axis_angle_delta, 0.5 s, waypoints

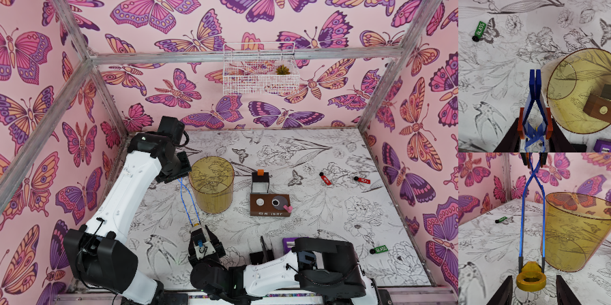R 184 166 136, 92 35 -17, 36 -93 9, 43. L 334 233 239, 35 0 -94, 31 -94 12, 28. Camera -117 66 887, 64 0 -77, -2 -100 -2

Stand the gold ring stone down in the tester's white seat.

right position: 0.3 0.4 0.4; rotation: 0.80 0.26 0.54 1.9; gripper: 4.4
left position: 0.1 0.0 0.0; rotation: 0.68 -0.60 0.43 0.5; gripper: 2.5
